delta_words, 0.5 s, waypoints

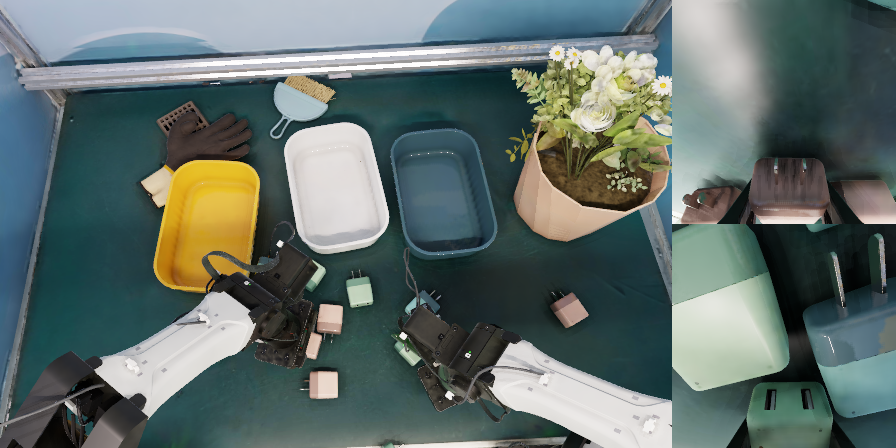R 164 830 65, 1 100 -2, 91 0 42, 42. L -69 826 127, 28 96 -8, 27 1 96, 41. Camera 847, -2 92 38, 100 2 0

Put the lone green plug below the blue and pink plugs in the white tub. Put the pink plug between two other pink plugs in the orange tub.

R left 4 up 70 away 3 tipaway 1 tipleft 1 close 16 L left 10 up 68 near 2 tipleft 1 close 16
